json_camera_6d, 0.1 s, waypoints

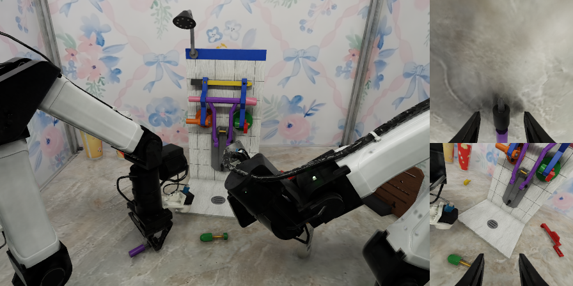R 60 98 576, -25 -9 96, 88 -45 19, 39. L -148 227 635, -1 92 39, 63 31 -71, 49. Camera 484, 1 -92 -40
{"right": {"position": [0.060, 0.098, 0.576], "rotation": [-0.413, -0.891, -0.189, 0.875, -0.446, 0.187], "gripper": 0.039}, "left": {"position": [-0.148, 0.227, 0.635], "rotation": [0.773, -0.243, 0.586, 0.635, 0.305, -0.710], "gripper": 0.049}}

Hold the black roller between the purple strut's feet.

{"right": {"position": [0.059, 0.097, 0.576], "rotation": [-0.420, -0.889, -0.185, 0.874, -0.450, 0.181], "gripper": 0.040}, "left": {"position": [-0.147, 0.227, 0.639], "rotation": [0.775, -0.248, 0.581, 0.631, 0.309, -0.711], "gripper": 0.049}}
